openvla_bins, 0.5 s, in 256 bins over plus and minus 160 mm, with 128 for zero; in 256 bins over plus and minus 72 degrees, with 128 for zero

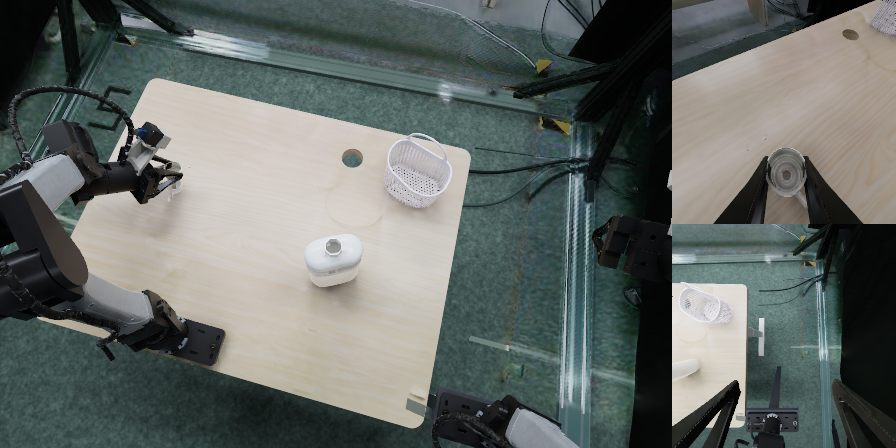R 396 27 534, 13 -13 98, 97 22 -10, 93. L -339 -110 839, 56 -21 80, 66 69 -29, 34. Camera 833, 0 -32 -95

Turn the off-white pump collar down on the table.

128 128 128 128 128 128 255 131 130 132 101 103 131 0
